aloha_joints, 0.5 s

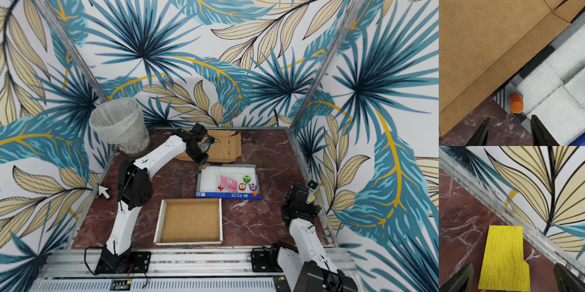R joints -19 58 17 0 32 12, 224 -472 76, 43 -70 -57, -76 -62 19, 89. L joints -33 132 123 -63 4 12, 435 17 86, 20 -21 -96, -72 -70 1, 44. Camera -38 -64 798, 62 -1 -78, -1 -100 1
[-0.569, 2.311, 2.143, -1.099, 0.067, 0.209, 0.46, -0.323, 1.006, 0.298, -0.007, 0.554, 0.213, 0.94]

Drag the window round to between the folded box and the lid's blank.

[-0.573, 2.315, 2.053, -1.009, 0.061, 0.205, 0.46, -0.323, 1.000, 0.298, -0.007, 0.549, 0.213, 0.95]
